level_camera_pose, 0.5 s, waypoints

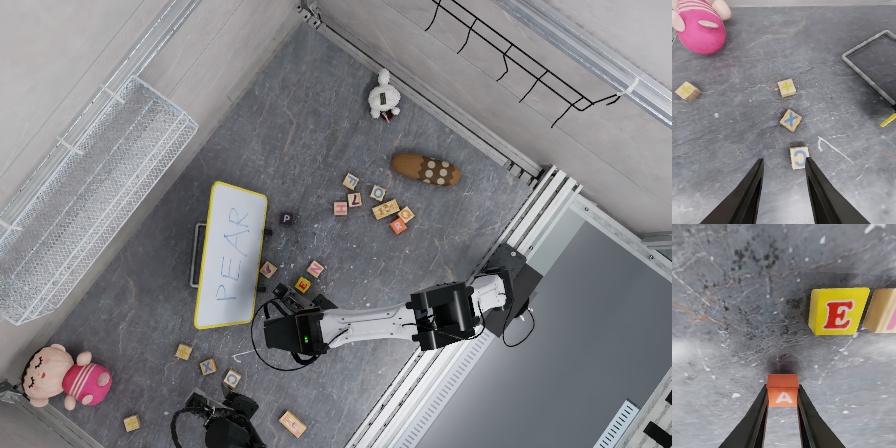R -41 1182 -126, -1 100 -1, 62 1 78, 28. L -253 1129 -290, -52 76 40, 61 0 80, 44. Camera 1210, 0 100 8, 100 0 0
R490796218499600499562501578028 L437782177448576540561500580044

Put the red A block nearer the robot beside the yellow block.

R490798218501600500560499580025 L437782177448576540560500580044
